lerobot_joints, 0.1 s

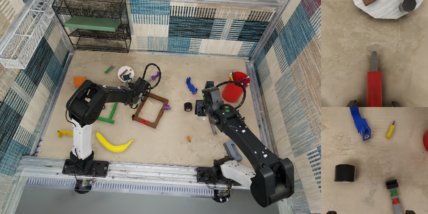R joints 23 61 43 -32 15 14, 290 -227 155, 67 1 -75, 5 -100 4, 63. L joints -32 115 65 -14 -32 -48, 407 154 14, 58 26 -77, 40 -92 -1, 32. Camera -184 -28 946, 49 1 -87, 6 -100 2
{"right_j1.pos": 23.2, "right_j2.pos": 60.6, "right_j3.pos": 43.3, "right_j4.pos": -32.0, "right_j5.pos": 15.1, "right_j6.pos": 14.2, "right_grip.pos": 70, "left_j1.pos": -32.3, "left_j2.pos": 115.0, "left_j3.pos": 64.6, "left_j4.pos": -14.1, "left_j5.pos": -32.5, "left_j6.pos": -48.3, "left_grip.pos": 36}

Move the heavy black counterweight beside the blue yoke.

{"right_j1.pos": 26.9, "right_j2.pos": 64.9, "right_j3.pos": 38.0, "right_j4.pos": -17.6, "right_j5.pos": 19.8, "right_j6.pos": 16.3, "right_grip.pos": 71, "left_j1.pos": -34.8, "left_j2.pos": 106.8, "left_j3.pos": 62.4, "left_j4.pos": -21.1, "left_j5.pos": -33.6, "left_j6.pos": -50.5, "left_grip.pos": 37}
